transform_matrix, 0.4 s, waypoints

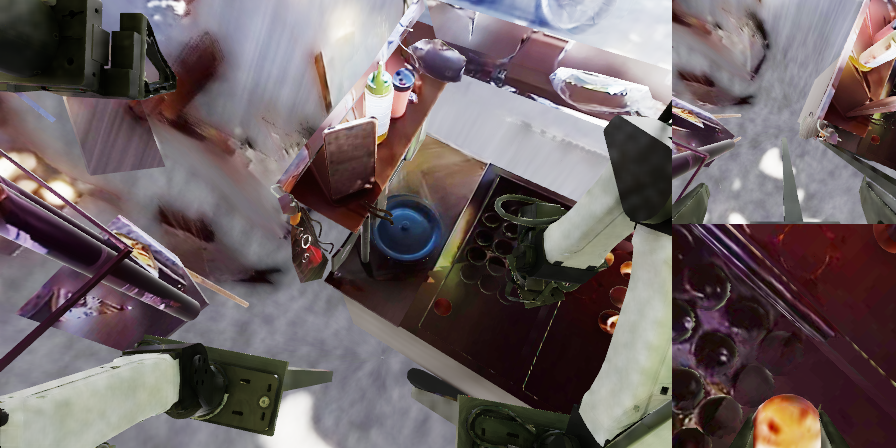R 281 -289 69, 11 -34 -93, -93 -36 2, 35. L 274 273 581, 45 -2 -90, 1 -100 3, 92. Camera 61 4 829, 36 15 -92, 17 -98 -9
right matrix: 0.340 -0.934 0.112 0.281 -0.868 -0.357 -0.345 -0.289 0.362 0.020 -0.932 0.069; gripper: 0.035
left matrix: 0.895 0.009 0.445 0.274 0.022 -0.999 -0.024 0.273 0.445 0.032 -0.895 0.581; gripper: 0.092

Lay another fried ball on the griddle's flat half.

right matrix: 0.375 -0.917 0.134 0.315 -0.853 -0.398 -0.338 -0.405 0.363 0.012 -0.932 0.061; gripper: 0.033
left matrix: 0.895 0.008 0.447 0.274 0.021 -1.000 -0.024 0.273 0.446 0.031 -0.894 0.582
